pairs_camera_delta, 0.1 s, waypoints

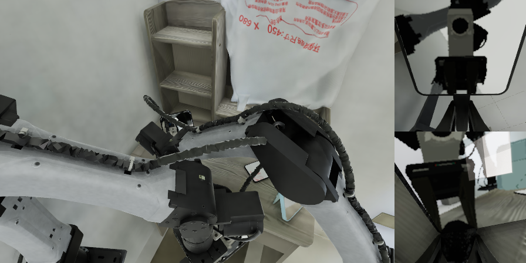R -77 83 683, -7 10 99, 99 -12 9, 39. L 5 257 440, 4 71 71, 57 56 -60, 17. Camera 555, -4 -71 -71

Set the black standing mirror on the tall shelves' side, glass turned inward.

R: rotation rx=-0.8 ry=+0.2 rz=-0.1 grip=+20 | L: position x=+0 y=+0 z=+0 rotation rx=+0.0 ry=-0.5 rz=-0.6 grip=-17
